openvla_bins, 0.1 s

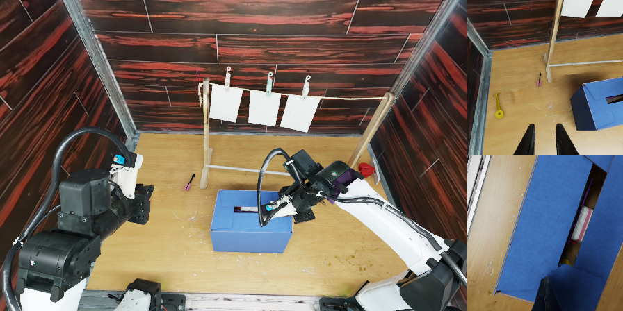R 144 175 728, -35 54 77, -28 -84 46, 0. L -210 80 581, 17 -26 95, 98 16 -14, 23. Camera 893, 0 -63 -78

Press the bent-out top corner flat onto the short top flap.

128 128 128 128 128 128 0 128 128 128 128 128 128 68
